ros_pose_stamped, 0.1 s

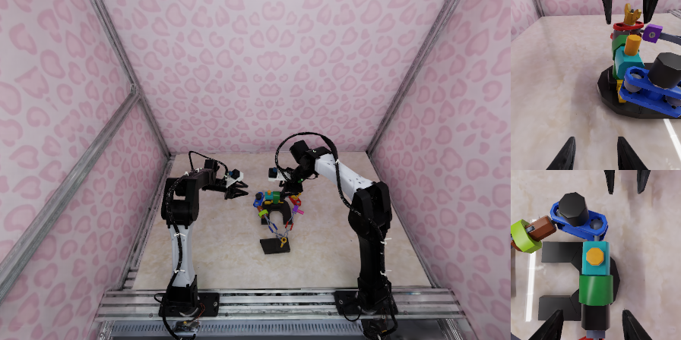R 394 -43 134, 1 50 -86, 100 -1 1, 50. L 438 118 77, 2 -94 -35, -100 -1 -2, 37. Camera -133 67 872, 66 0 -75, -1 -100 -1
right_pose: {position: {x: 0.3936, y: -0.0430, z: 0.1339}, orientation: {x: -0.685, y: -0.680, z: -0.187, w: 0.182}}
right_gripper: {position: 0.0499}
left_pose: {position: {x: 0.4378, y: 0.1182, z: 0.0771}, orientation: {x: 0.579, y: -0.582, z: 0.413, w: 0.395}}
left_gripper: {position: 0.0374}

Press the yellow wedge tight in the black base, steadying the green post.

right_pose: {position: {x: 0.3938, y: -0.0429, z: 0.1339}, orientation: {x: -0.685, y: -0.680, z: -0.188, w: 0.182}}
right_gripper: {position: 0.0502}
left_pose: {position: {x: 0.4339, y: 0.1108, z: 0.0569}, orientation: {x: 0.566, y: -0.570, z: 0.421, w: 0.422}}
left_gripper: {position: 0.0384}
